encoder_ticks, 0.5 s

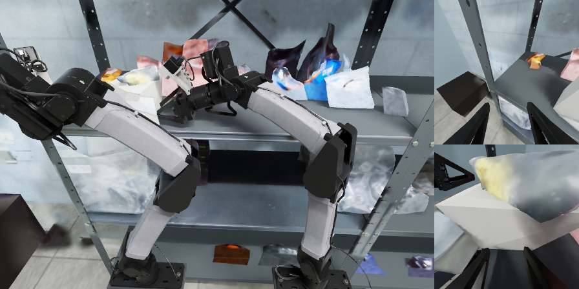R joints 49 97 112 -39 -36 -15, 233 188 415, 4 94 -32, 100 -5 -1, 55. L joints 99 60 106 -80 64 32, 124 398 478, 82 51 -26, 53 -85 1, 61. Camera -356 14 727, 81 4 -58, 5 -100 0
2607,3147,3322,1605,1643,1881,55,3180,2732,3254,1137,2774,2410,61

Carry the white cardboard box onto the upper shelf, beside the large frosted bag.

2657,3207,3379,1645,1724,1921,54,3180,2732,3254,1137,2774,2410,62
